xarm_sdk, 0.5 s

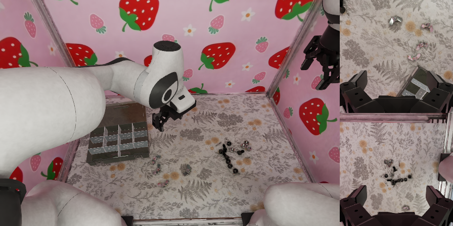R 322 -373 490, 1 0 -100, -100 -1 -1, 85. L 324 54 282, 0 0 -100, -62 79 -1, 85. Camera -114 53 866, 64 0 -77, -2 -100 -2
right.set_servo_cartesian([322.0, -373.0, 490.0, -179.7, -0.1, -89.5])
right.set_gripper_position(850)
left.set_servo_cartesian([324.0, 54.5, 282.2, -179.7, 0.0, -141.9])
left.set_gripper_position(850)

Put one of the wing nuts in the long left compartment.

right.set_servo_cartesian([320.9, -385.4, 518.7, -180.2, -0.2, -89.4])
left.set_servo_cartesian([322.3, -76.5, 260.7, -179.9, 0.1, -169.3])
